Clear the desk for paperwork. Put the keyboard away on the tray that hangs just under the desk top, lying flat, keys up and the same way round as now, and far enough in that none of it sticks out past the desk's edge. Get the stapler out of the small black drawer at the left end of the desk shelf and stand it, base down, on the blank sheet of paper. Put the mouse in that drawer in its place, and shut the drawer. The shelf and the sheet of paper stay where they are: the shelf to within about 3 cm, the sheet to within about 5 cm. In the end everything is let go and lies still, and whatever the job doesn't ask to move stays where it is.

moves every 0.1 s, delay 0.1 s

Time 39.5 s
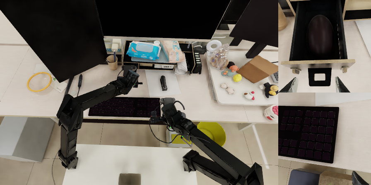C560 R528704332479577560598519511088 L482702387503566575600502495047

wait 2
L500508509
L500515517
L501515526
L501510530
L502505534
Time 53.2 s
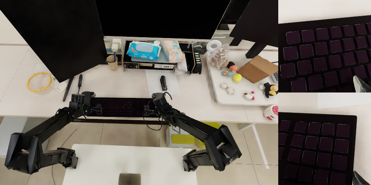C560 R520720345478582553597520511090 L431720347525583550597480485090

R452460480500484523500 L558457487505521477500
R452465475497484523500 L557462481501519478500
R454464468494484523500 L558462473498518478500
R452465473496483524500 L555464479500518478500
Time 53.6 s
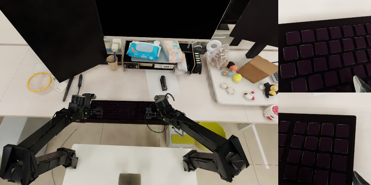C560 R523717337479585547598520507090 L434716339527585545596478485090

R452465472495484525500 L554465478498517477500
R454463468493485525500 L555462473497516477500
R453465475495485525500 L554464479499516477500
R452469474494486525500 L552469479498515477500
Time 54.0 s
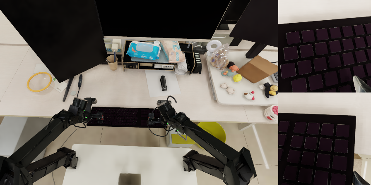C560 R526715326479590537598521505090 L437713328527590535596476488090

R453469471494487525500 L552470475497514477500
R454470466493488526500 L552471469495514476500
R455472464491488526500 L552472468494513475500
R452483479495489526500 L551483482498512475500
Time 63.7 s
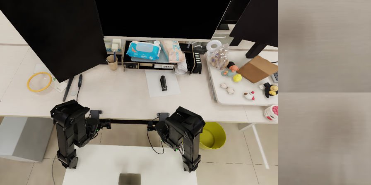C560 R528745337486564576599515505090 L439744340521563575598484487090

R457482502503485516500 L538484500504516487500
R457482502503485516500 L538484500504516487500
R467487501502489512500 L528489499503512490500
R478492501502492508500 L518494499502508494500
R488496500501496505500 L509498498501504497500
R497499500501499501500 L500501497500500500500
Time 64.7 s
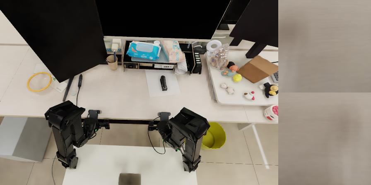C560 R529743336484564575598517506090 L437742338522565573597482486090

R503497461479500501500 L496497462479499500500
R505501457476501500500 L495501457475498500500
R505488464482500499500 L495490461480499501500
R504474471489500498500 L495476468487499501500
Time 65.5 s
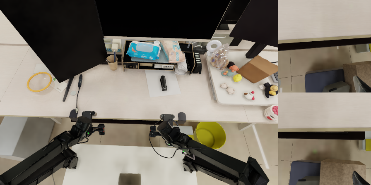C560 R528724317480581555597523502090 L437723320524581553597477490090

R504503496498500498500 L496504495497498502500
R501501498 L498502498
L498501499
L498500500
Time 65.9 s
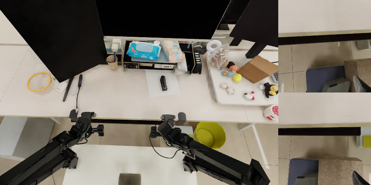C560 R529724315482583553598521501090 L436723318523583551597479491090

hold
hold
hold
hold
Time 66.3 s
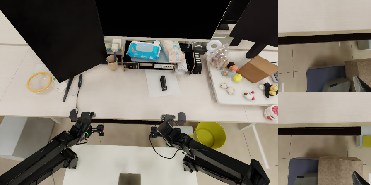C560 R529724315482583553598521501090 L435723318522583551597479492090

hold
hold
hold
hold
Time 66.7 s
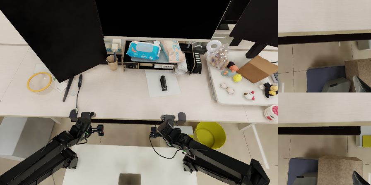C560 R530724315482583553598521501090 L435723318522583551597479492090

hold
hold
hold
hold
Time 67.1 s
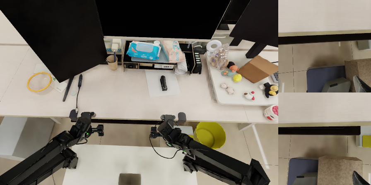C560 R530724315482583553598521501090 L435723318522583551597479492090

hold
hold
hold
hold
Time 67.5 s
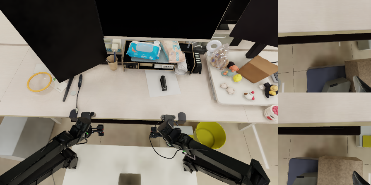C560 R530724315482583553598521501090 L435723318522583551597479492090

done
